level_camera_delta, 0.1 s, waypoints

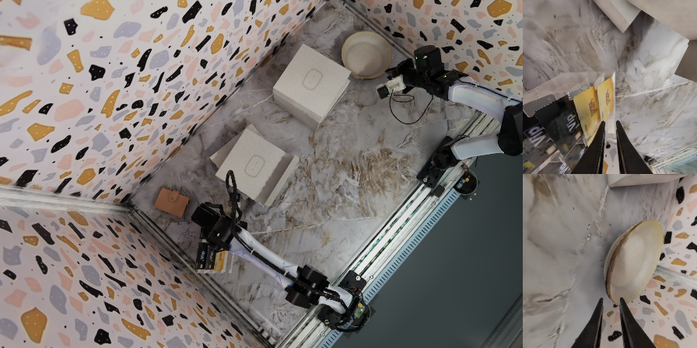R 463 1090 544, -37 78 50, -47 -62 62, 22. L -97 1073 -14, 0 100 -2, 99 0 -14, 14. Camera 1164, 0 99 16, 100 0 0

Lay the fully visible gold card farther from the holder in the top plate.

R495507502500501500499 L488511503500500500499
